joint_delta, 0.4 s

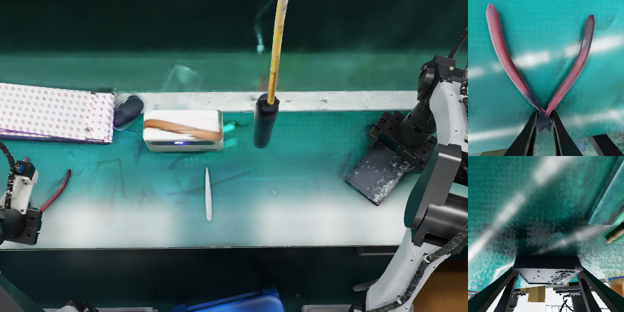R joints -17 126 92 -74 -7 20, 330 -332 19, -25 20 -95, -62 -78 0, 85. L joints 40 87 41 -37 9 50, 212 389 14, 21 -4 -98, -19 -98 0, 24. Camera 60 -12 1054, 26 0 -97, -1 -100 0

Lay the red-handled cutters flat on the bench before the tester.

R499500500501498500459 L500500500504497499476
